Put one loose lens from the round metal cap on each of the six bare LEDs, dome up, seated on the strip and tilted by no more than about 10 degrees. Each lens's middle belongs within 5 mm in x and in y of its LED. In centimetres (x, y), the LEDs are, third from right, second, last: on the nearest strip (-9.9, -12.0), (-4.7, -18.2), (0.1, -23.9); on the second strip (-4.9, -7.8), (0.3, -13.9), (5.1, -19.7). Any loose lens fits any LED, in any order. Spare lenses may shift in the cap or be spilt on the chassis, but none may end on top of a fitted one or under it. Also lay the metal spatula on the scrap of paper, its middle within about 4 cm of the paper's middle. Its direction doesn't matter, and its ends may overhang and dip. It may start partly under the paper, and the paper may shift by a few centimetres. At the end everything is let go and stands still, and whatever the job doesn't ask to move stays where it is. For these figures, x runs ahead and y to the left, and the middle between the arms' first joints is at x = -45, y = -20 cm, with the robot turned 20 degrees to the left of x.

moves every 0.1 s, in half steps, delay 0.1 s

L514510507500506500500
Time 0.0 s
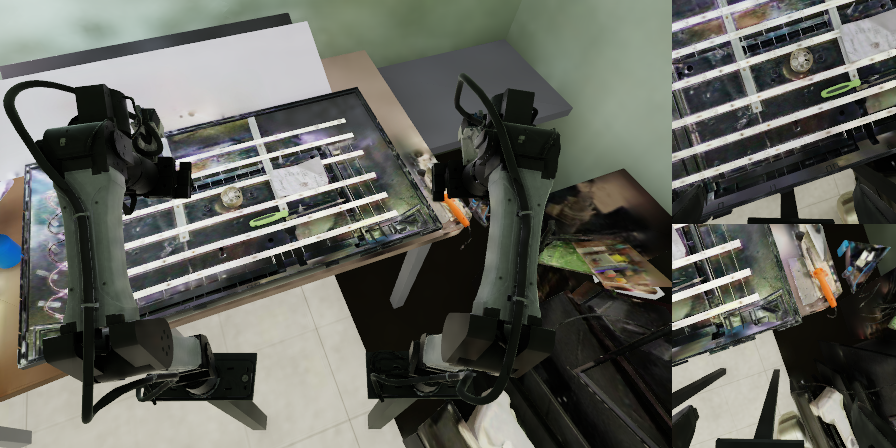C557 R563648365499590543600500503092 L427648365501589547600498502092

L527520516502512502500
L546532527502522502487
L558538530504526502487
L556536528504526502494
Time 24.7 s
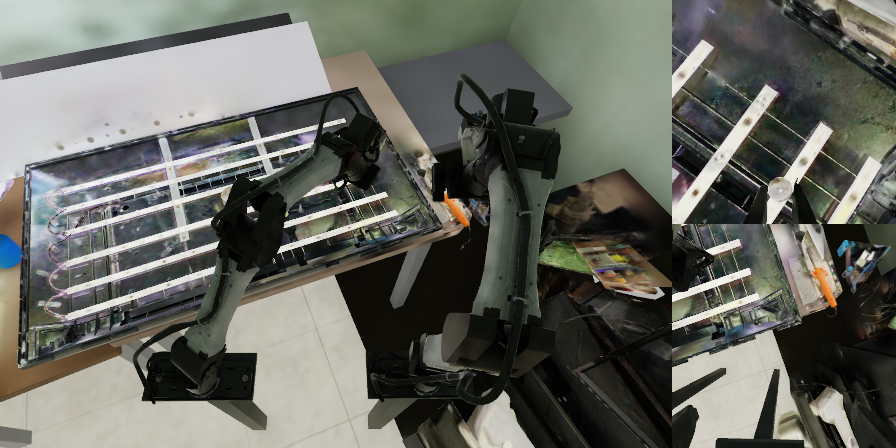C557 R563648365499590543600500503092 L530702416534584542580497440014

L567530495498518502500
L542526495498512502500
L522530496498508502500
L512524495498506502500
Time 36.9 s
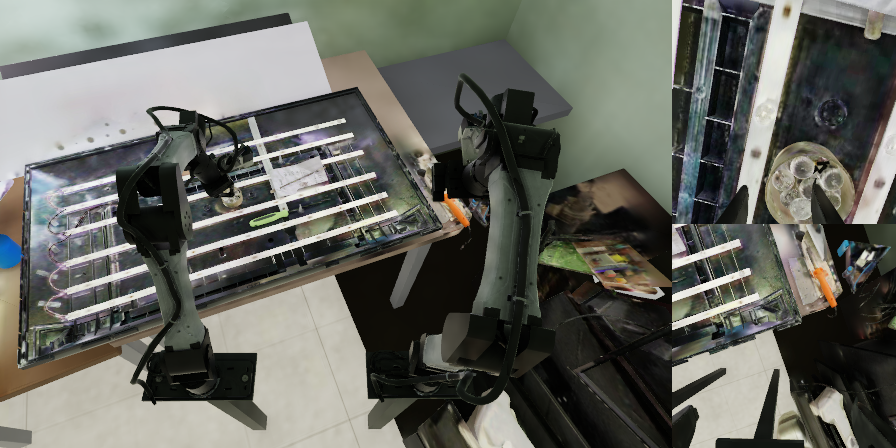C557 R563648365499590543600500503092 L436714414525595520554504416037

hold
L500504500498500500479
L500502500498500500479
L500502500498500500489
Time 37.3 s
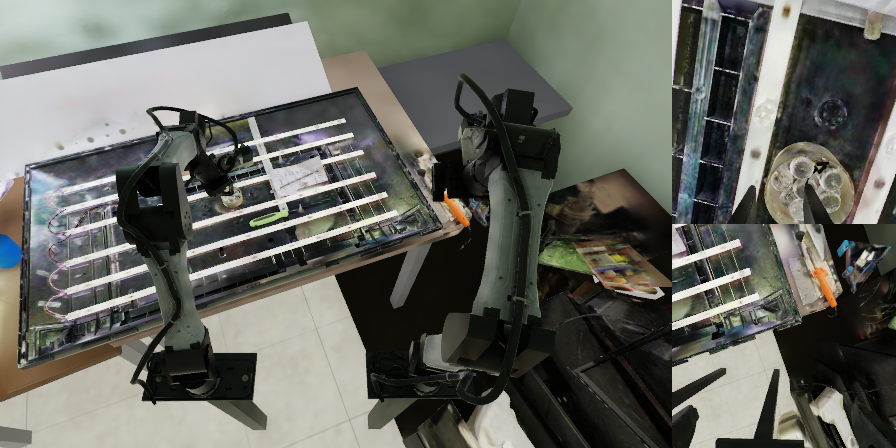C557 R563648365499590543600500503092 L436715414525595520554504416018

hold
hold
hold
hold
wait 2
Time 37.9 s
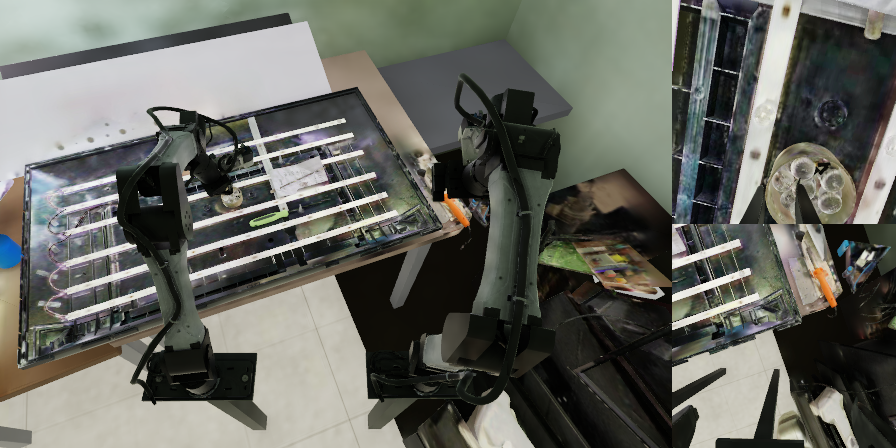C557 R563648365499590543600500503092 L436715414525595520554504416017

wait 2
L500490502504500500500
L500482504
L500476504506500500500
L500468506510500501500
L500466506510500501500
L500462506510500501500
L500462506510500501500
L500462506510500501500
L500462506510500501500
L500462506510500501500
L500462506510500501500
L500462506510500501500
L500464506510500501500
L500466506510500501500
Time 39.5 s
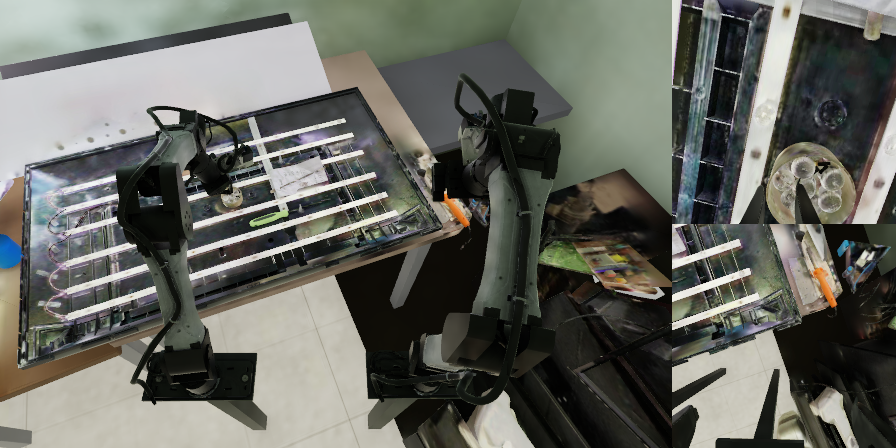C557 R563648365499590543600500503092 L436713414525595521554504416017

L500474504508500501500
L500490500
hold
L500510496
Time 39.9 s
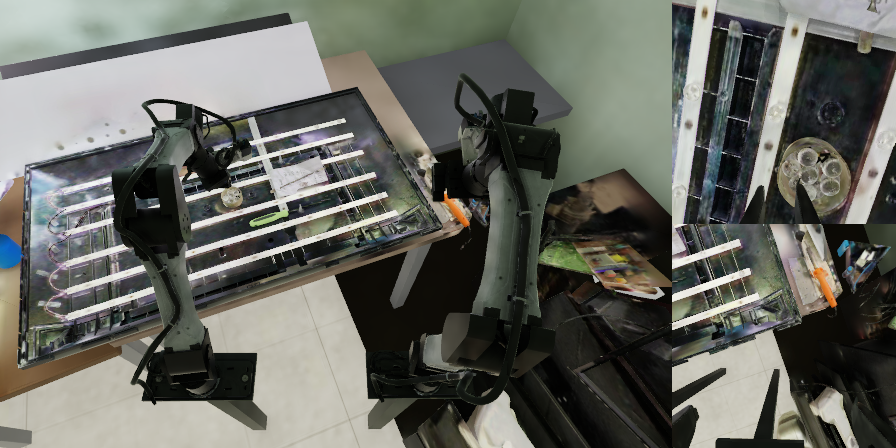C557 R563648365499590543600500503092 L436709415524594524554508416017

L500506498
L500504500
L500504500
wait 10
L502506500496506498515
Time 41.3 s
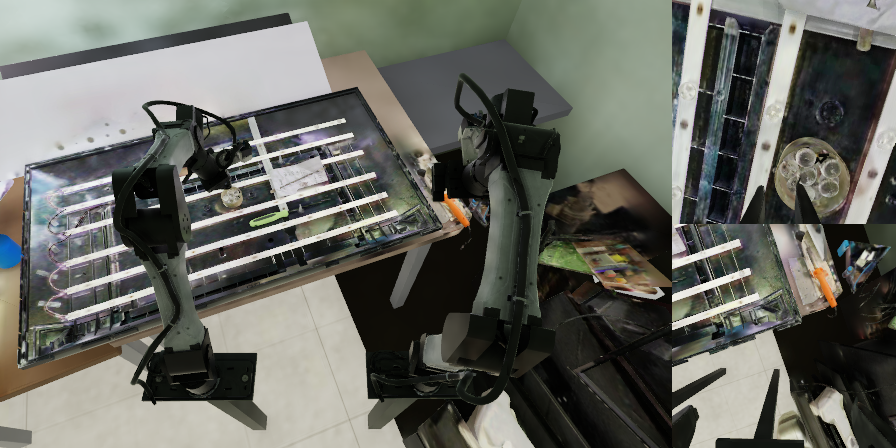C557 R563648365499590543600500503092 L436710415524594524554508416017

L502508500492510497515
L502506504492510497508
L499506514498506500500
L497506512
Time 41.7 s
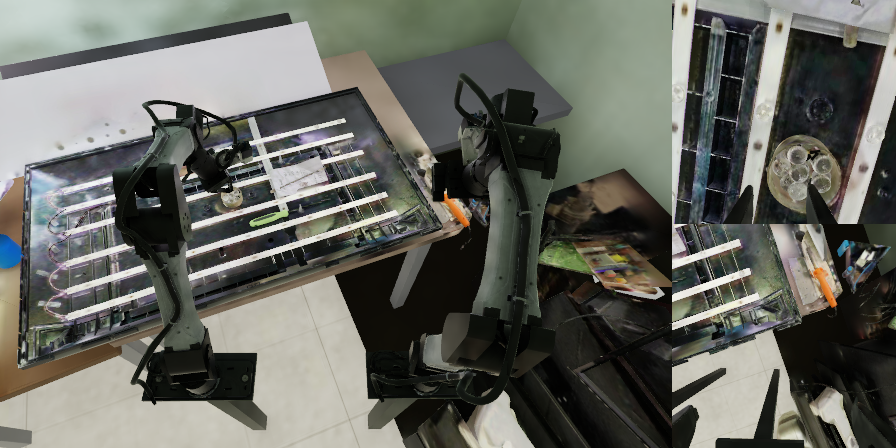C557 R563648365499590543600500503092 L436710414526594521550505414031

L497506510
L497506510
L497506510
L498508506
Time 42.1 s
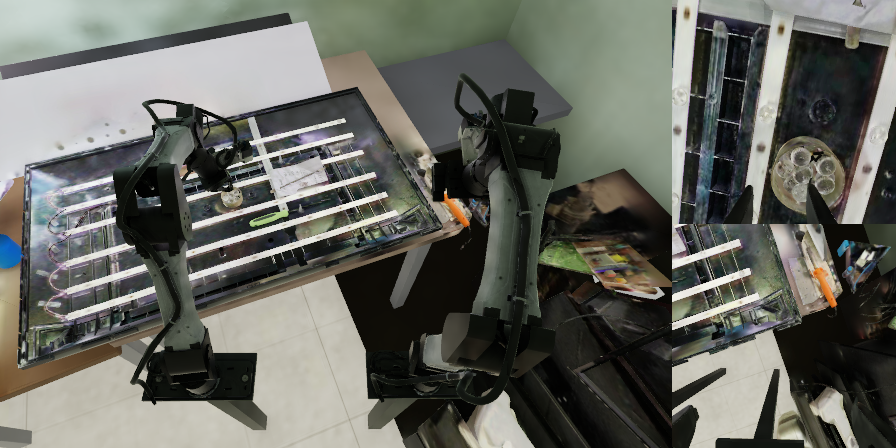C557 R563648365499590543600500503092 L436710415526594521550505413031

L498506502
hold
hold
hold
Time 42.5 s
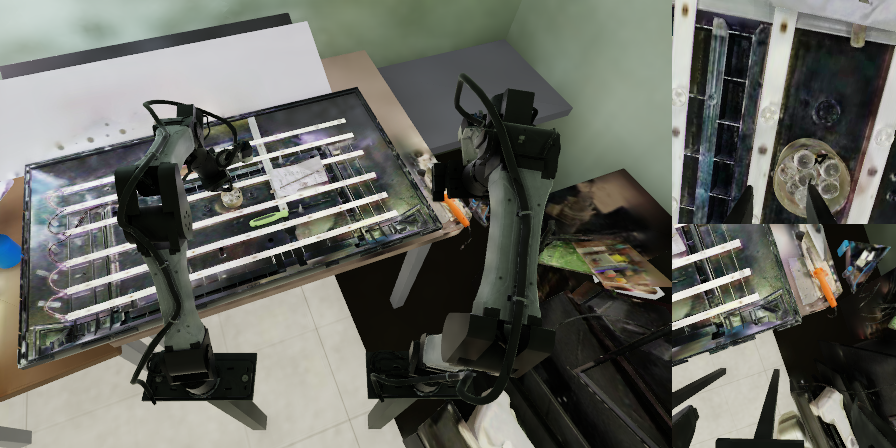C557 R563648365499590543600500503092 L436710415526594520550505413031

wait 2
L500506498498500498500
L500512498496498498500
L500516498
L502518496496498498500
L502516496496498498500
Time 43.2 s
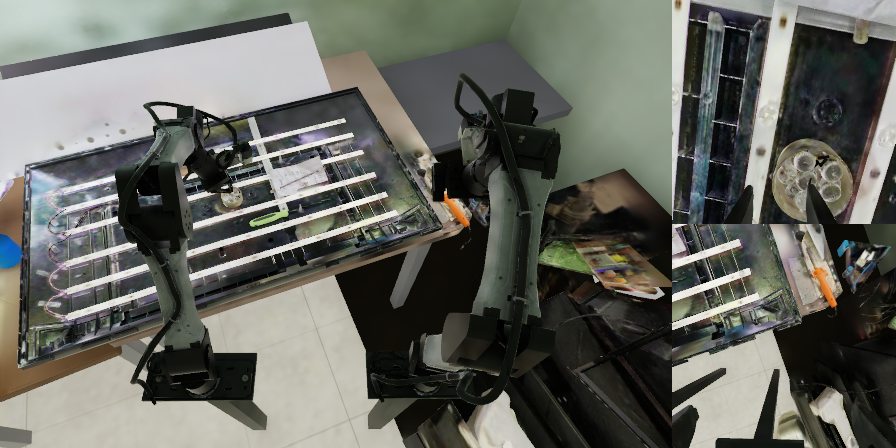C557 R563648365499590543600500503092 L436712415527595518550503413031

L502516496494498500500
L502518496
L502514498
L502506498
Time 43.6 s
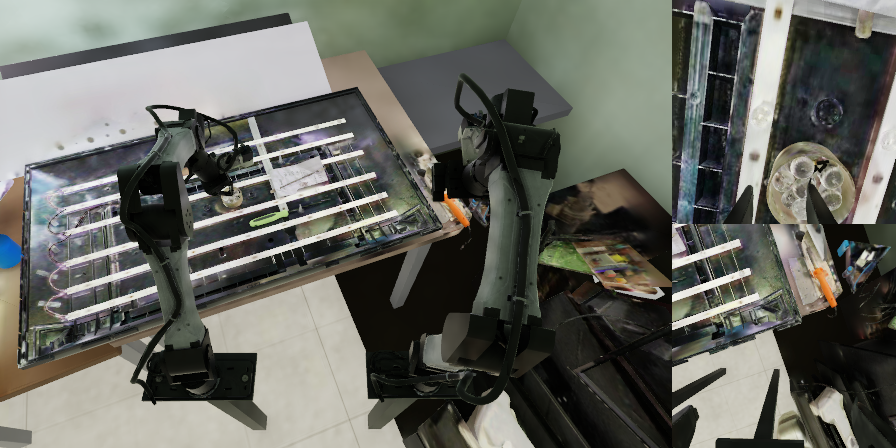C557 R563648365499590543600500503092 L436715414527595516550501413031

L502504498
L502504498
L502504498
L502504498
L502504498
L502504498
L500504496
L500504496
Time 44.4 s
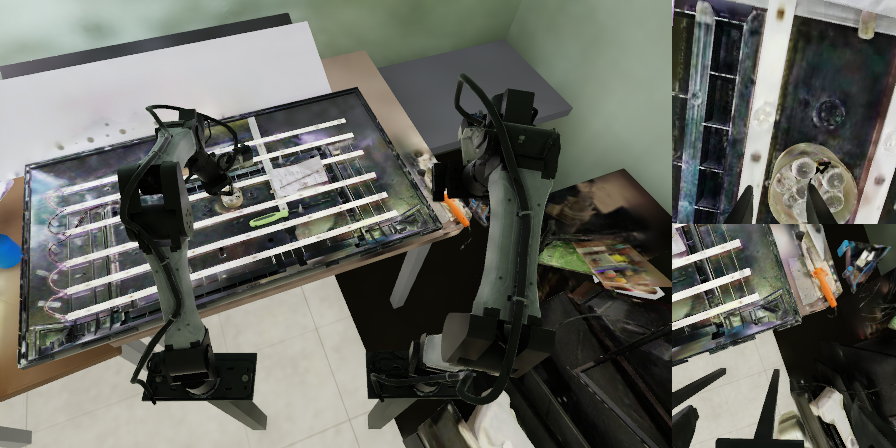C557 R563648365499590543600500503092 L436715415527595517550501414031

L500506496
L500504496
L498504496
L498504496
L498504496
L500504496
L500504496
L498504496
L498504496498500500486
L498504496498500500486
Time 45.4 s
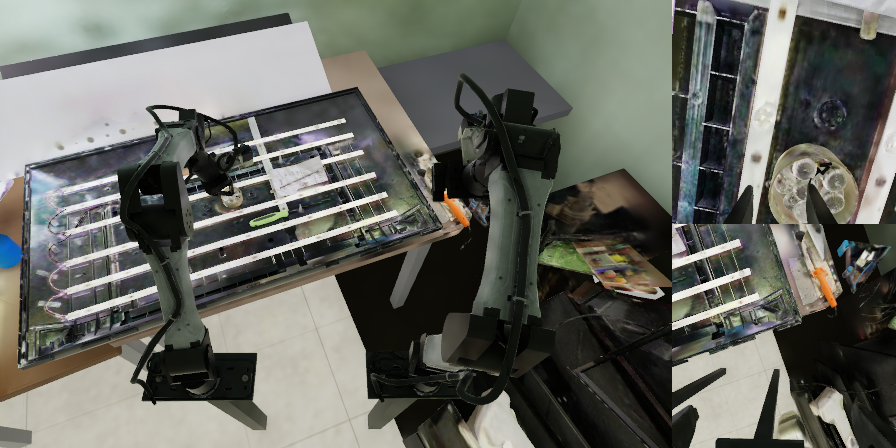C557 R563648365499590543600500503092 L436715415528595517551500414025

L498502498498500500492
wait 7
L498492504502500502500
L498484504506500502500
L500476506506500502500
L500470504506500500500
L500466506508500501500
L499462508510500501500
L499464508510500503500
L497464508510500503500
L498464506510500501500
L498464506508500501500
L500464506508500501500
L500464506510500503500
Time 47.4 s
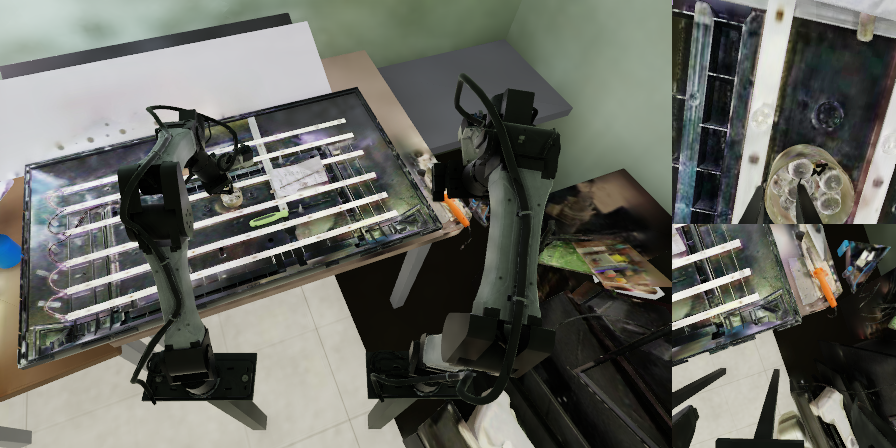C557 R563648365499590543600500503092 L436715414527595517551500414018

L499464508510500503500
L502468506508500499500
L504476504506500496500
L506488502
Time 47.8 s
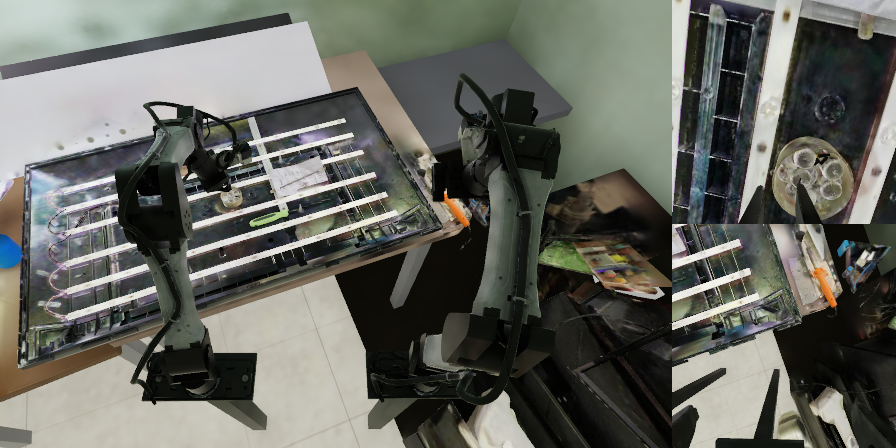C557 R563648365499590543600500503092 L435711415525595519551504414018

L508496503
L508498503
L506498502
L504498502
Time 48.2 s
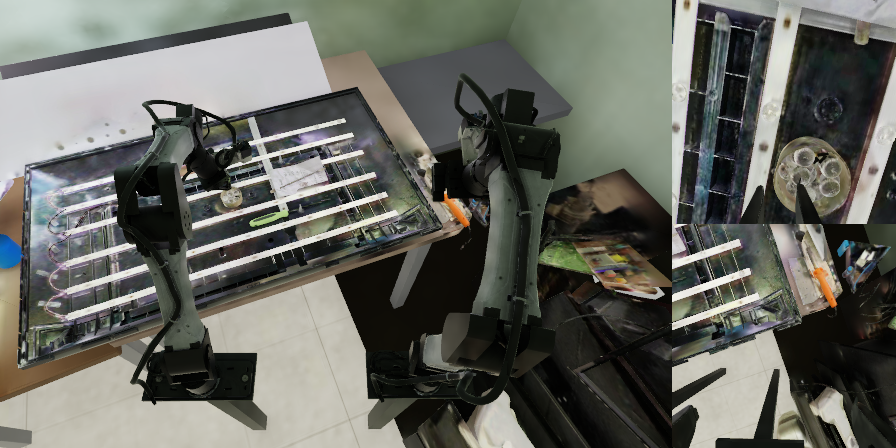C557 R563648365499590543600500503092 L436711415526594520551504414018

hold
hold
hold
hold
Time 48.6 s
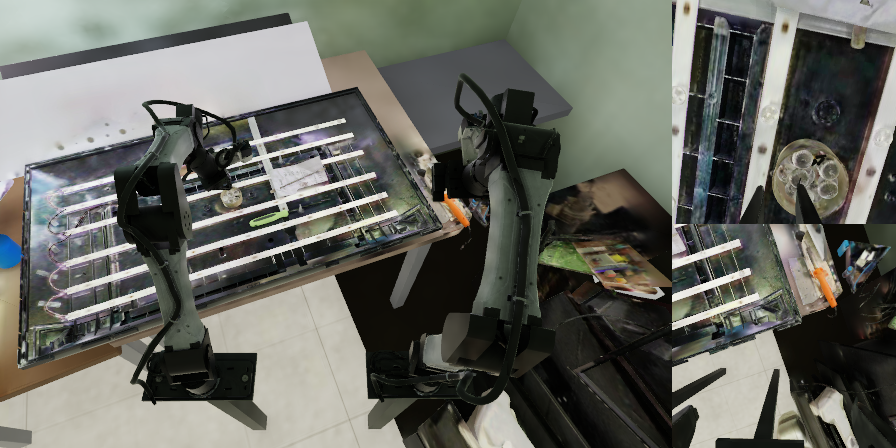C557 R563648365499590543600500503092 L436711415527594520551503414018

L500500498500486500500
L502500496500472498500
L503502492498460496500
L501502486494454496500
L503506484492450495500
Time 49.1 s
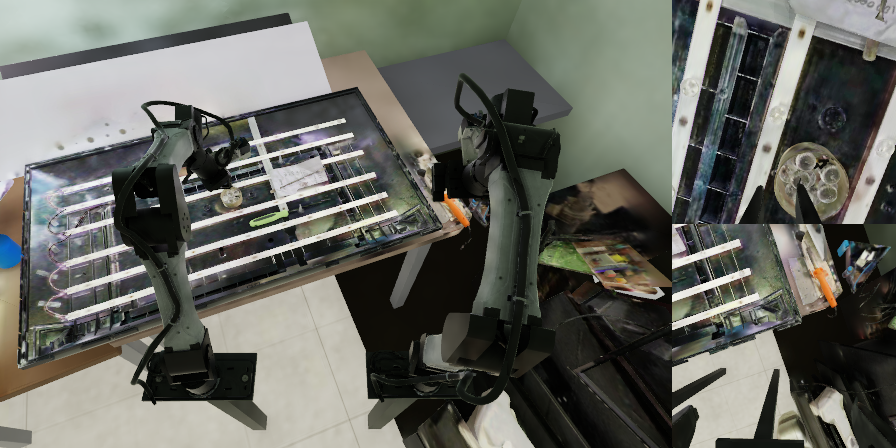C557 R563648365499590543600500503092 L436710415526593525564503423018

L503508484492450497500
L503510484492448497500
L501508486494448498500
L499508488494462500500
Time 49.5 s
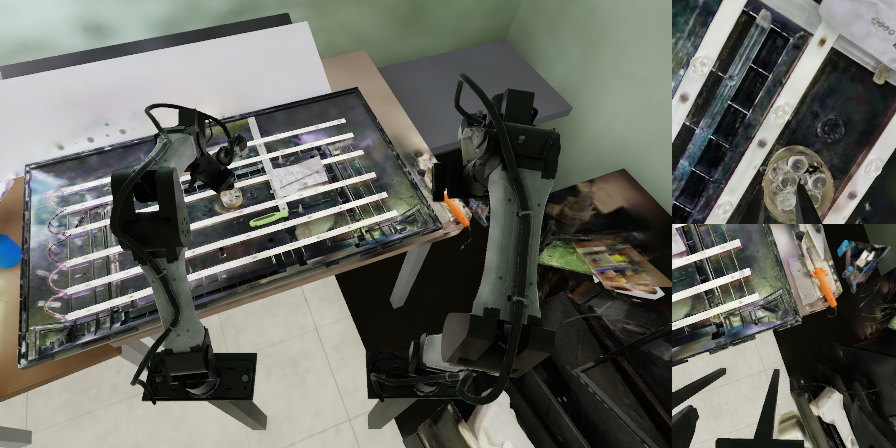C557 R563648365499590543600500503092 L437710414522593530580500440018

L497508490494476502500
L494510494496488504500
L494510494498492504500
L496510494498496504500
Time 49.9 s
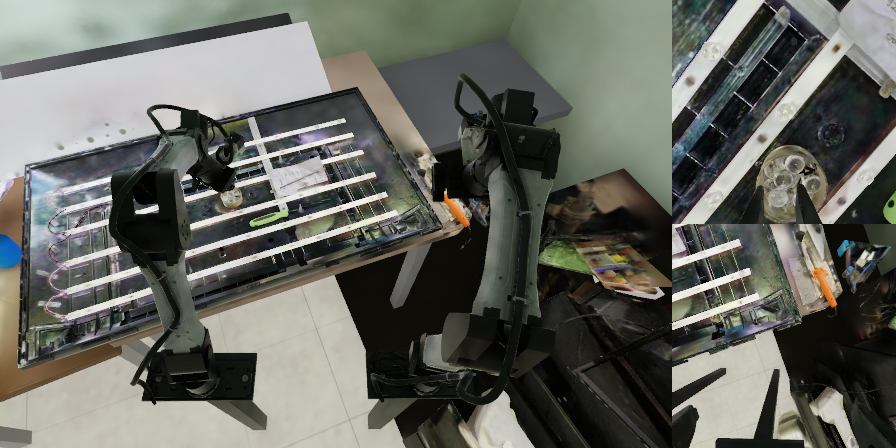C557 R563648365499590543600500503092 L437709413521593530586498448018

L496510494
L498506496
L498504498
hold
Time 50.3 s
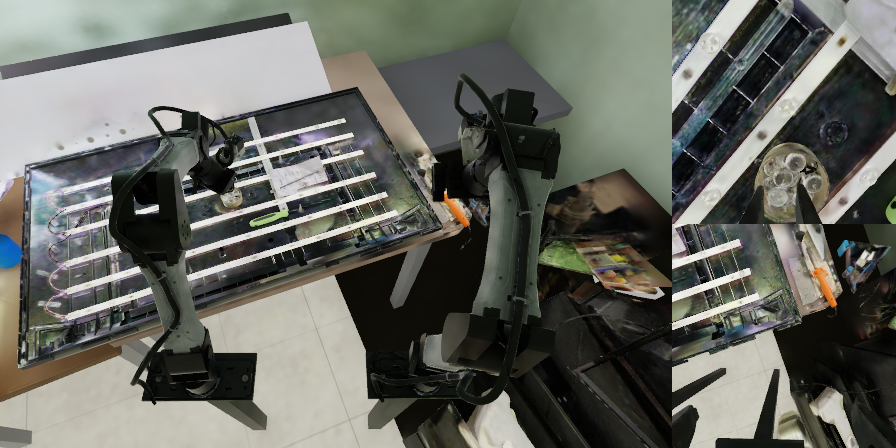C557 R563648365499590543600500503092 L437711413519594530586499449018

hold
hold
hold
L502506498500504502500
L500512496498508502500
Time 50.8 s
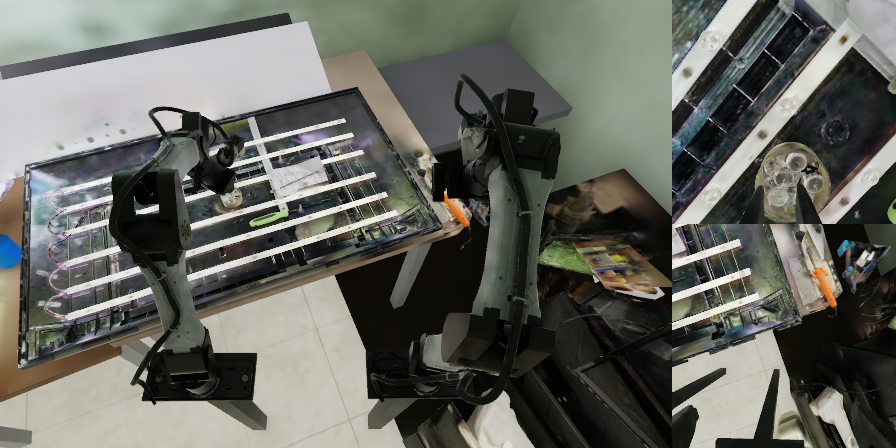C557 R563648365499590543600500503092 L437711413518594530586499450018

L500518496496508502500
L500522496496510504500
L500526496494508502500
L500530494494508502500
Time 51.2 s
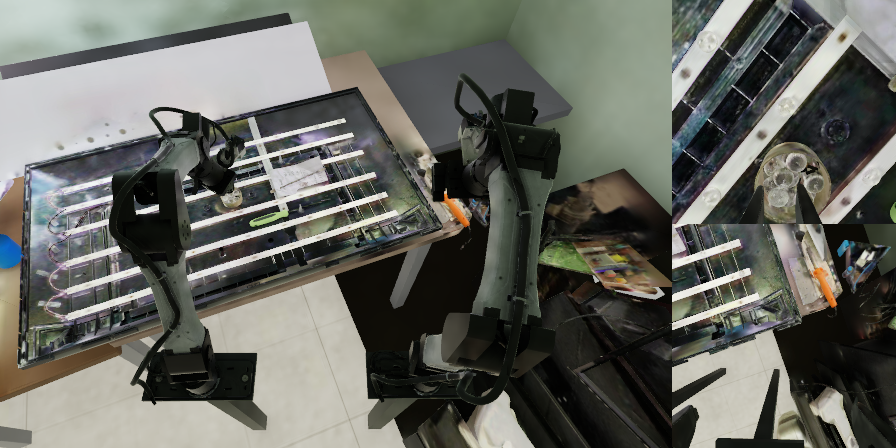C557 R563648365499590543600500503092 L437711413518594530585500448018

L500532494492506501500
L501536492490506501500
L500536494492504499500
L502534494492504499500
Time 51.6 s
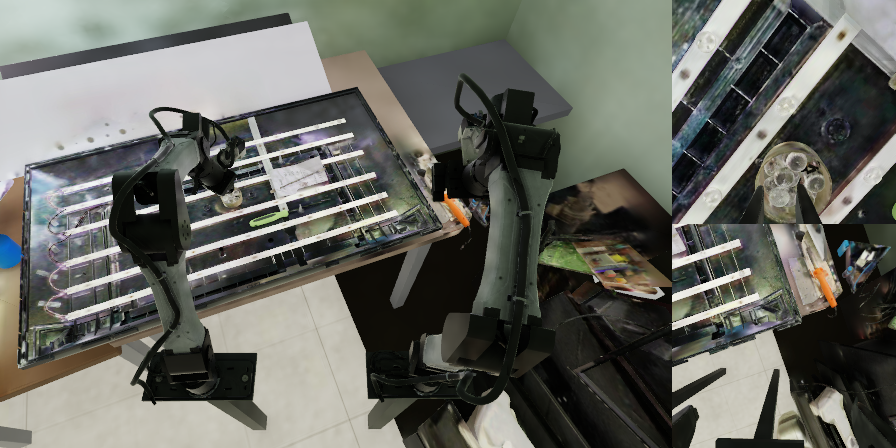C557 R563648365499590543600500503092 L437711412518594530585500447018

L503536492490504499500
L502534494490504499500
L502534494492504499500
L502534494492504499500
L502532494492504499500
L502524494494504500500
L500512498
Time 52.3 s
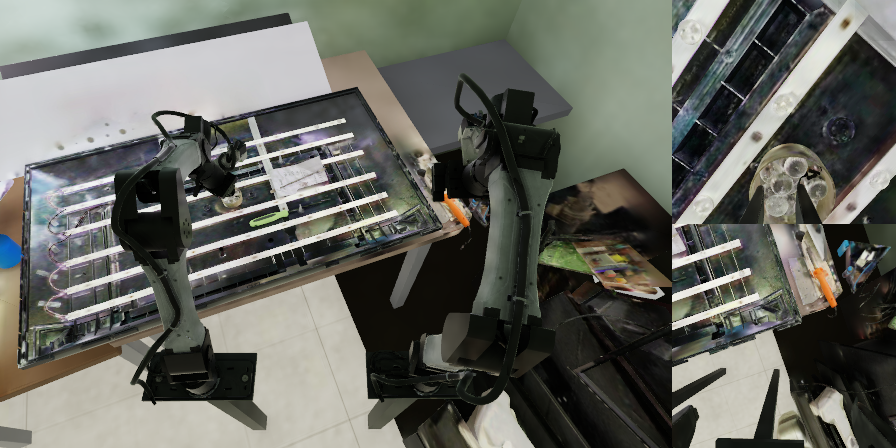C557 R563648365499590543600500503092 L437715412518595526584499446018

hold
hold
hold
L502500500500498500492
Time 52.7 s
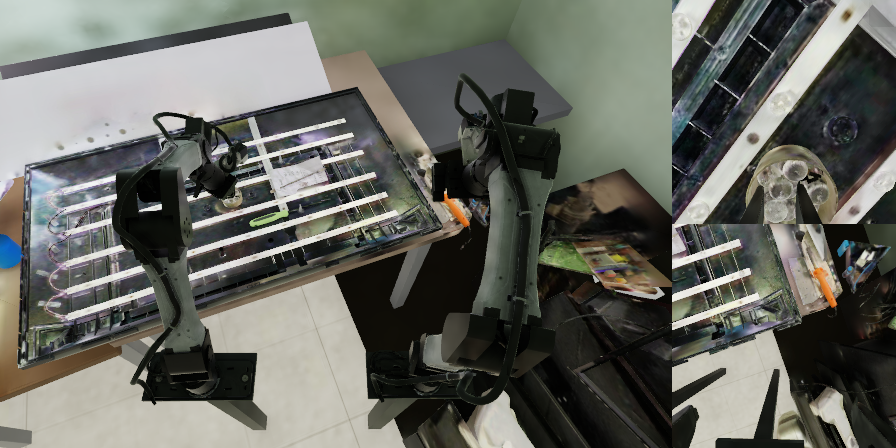C557 R563648365499590543600500503092 L437715412518595526584499445018

L500500500500498500492
hold
hold
hold
L500500500500498500506
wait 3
L500492502
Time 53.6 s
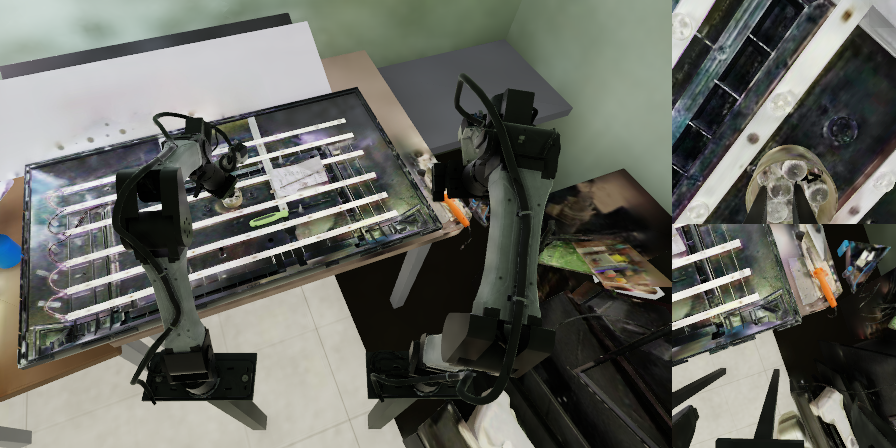C557 R563648365499590543600500503092 L437715412518595526584499445014

L500484502504500500500
L500470506506500500500
L500460506510500501500
L501446508514500501500
L499432510516500501500
L511414509516502499500
L522400506514504499500
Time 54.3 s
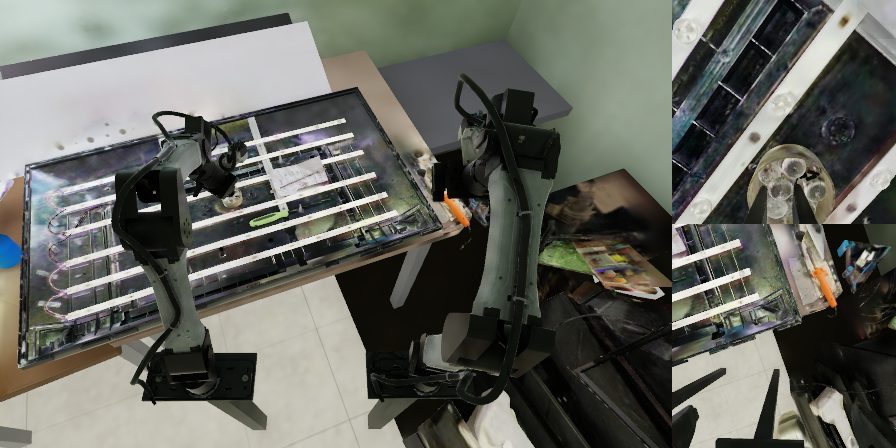C557 R563648365499590543600500503092 L437713411518595527584499446014

L550410508514506499500
L571418513520508497500
L577428510518506497500
L578440506516504497500
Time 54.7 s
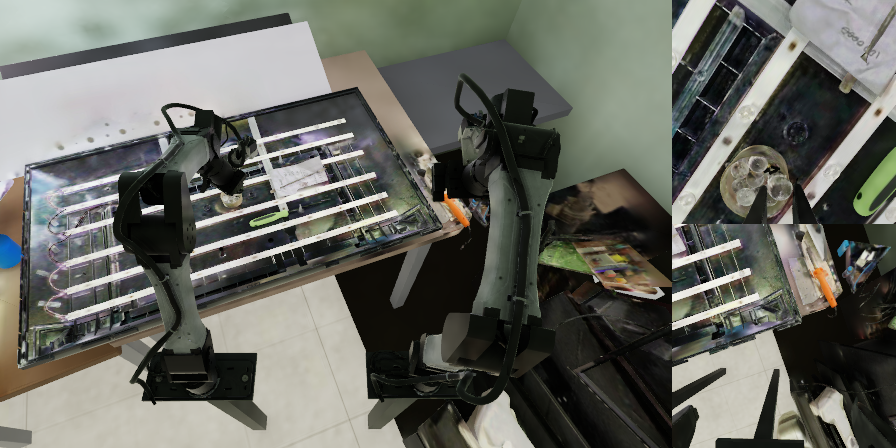C557 R563648365499590543600500503092 L448707410521594527581499441014

L576450500512500497500
L579458496510500497500
L550462498510498499500
L550462498510498499500
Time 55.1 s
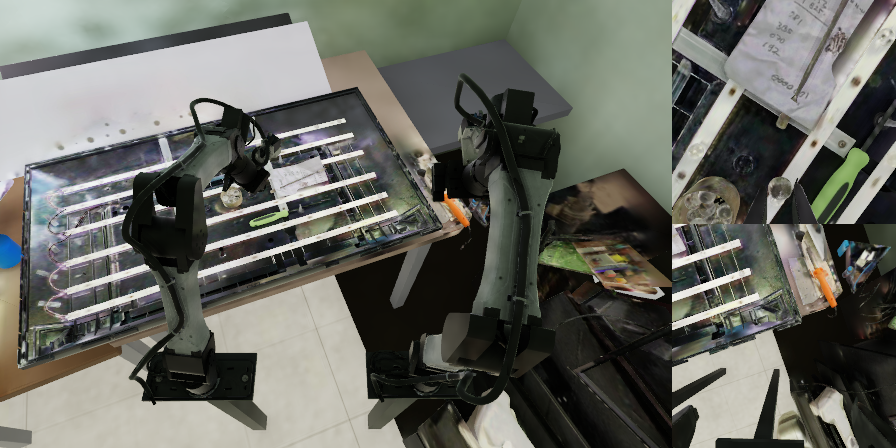C557 R563648365499590543600500503092 L462706409524593527578498438014

L556462496510498499500
L569462495512498499500
L552462498512500499500
L550462498510498499500
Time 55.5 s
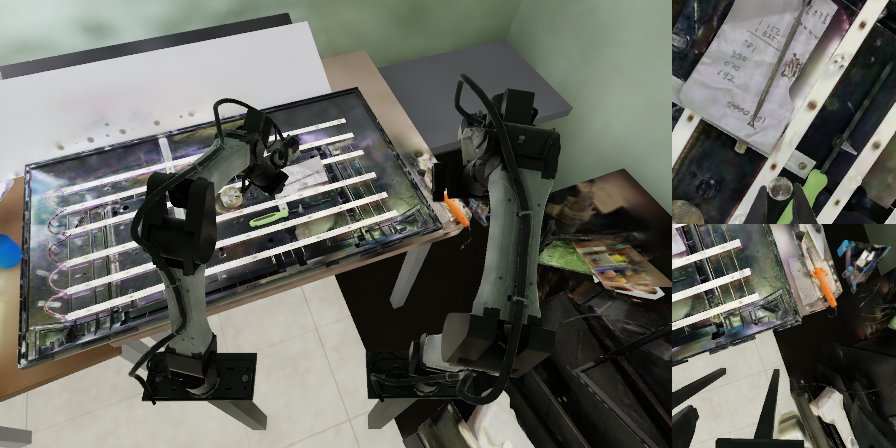C557 R563648365499590543600500503092 L474706408525593527577498436014

L556462498510498499500
L568462501510498497500
L556462504512500497500
L557462510512498497500
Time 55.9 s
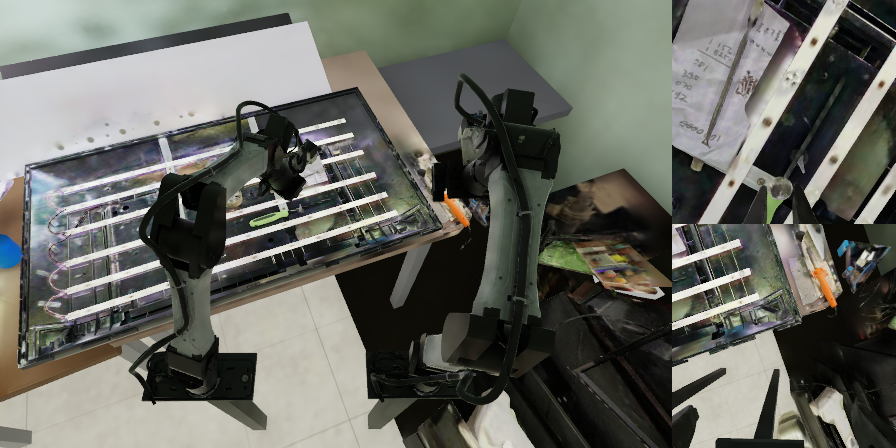C557 R563648365499590543600500503092 L484706404526593526576497435014

L563462515512498497500
L575464516512500497500
L559474512508500497500
L557484510506498498500
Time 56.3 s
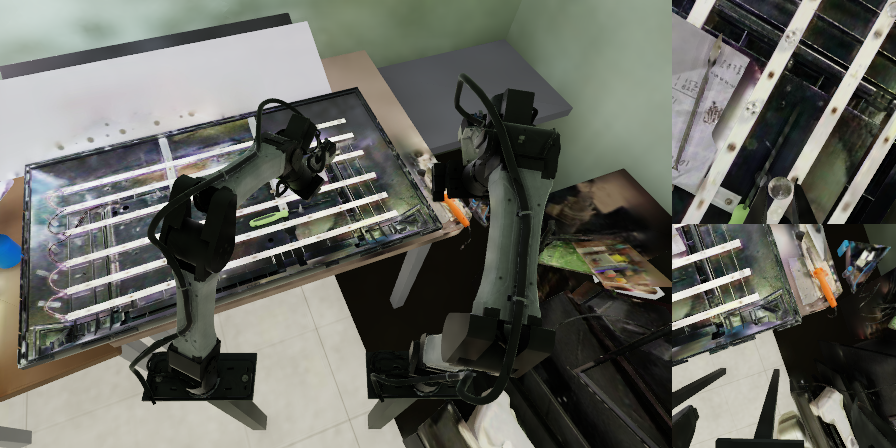C557 R563648365499590543600500503092 L496703403529592528574498433014

L563484511506498498500
L576482510508500499500
L558482506506500498500
L558484506506498498500
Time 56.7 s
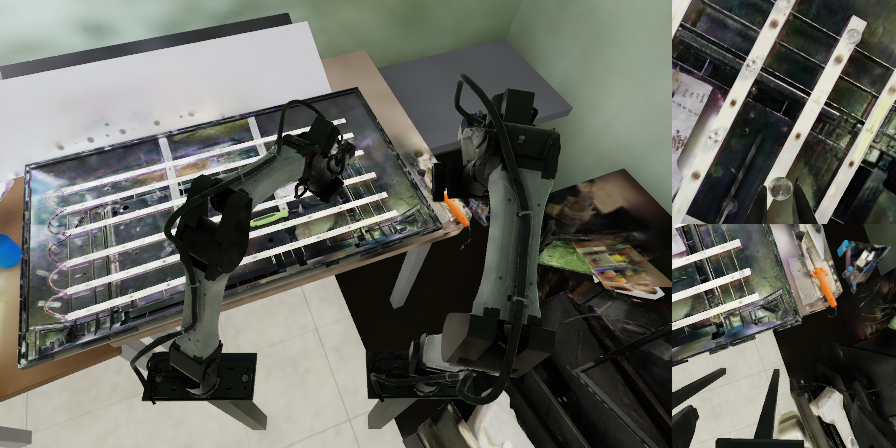C557 R563648365499590543600500503092 L507703402530591528572497431014

L564482509506498498500
L576482510506498496500
L558484506
L558484506506500498500
